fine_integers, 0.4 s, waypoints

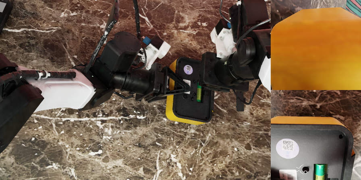R 392 -103 81, 2 32 -95, 15 -94 -31, 0. L 369 -55 45, 14 -91 -38, 6 -37 93, 40. Camera 124 -13 754, 30 8 -95, 25 -97 0
39154,-10268,8058,-28100,-2086,-687,0,36903,-5519,4523,19531,1502,1048,3981

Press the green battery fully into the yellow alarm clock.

39175,-10309,6853,-27998,-2137,-331,0,36812,-5483,4233,19624,1706,887,2438
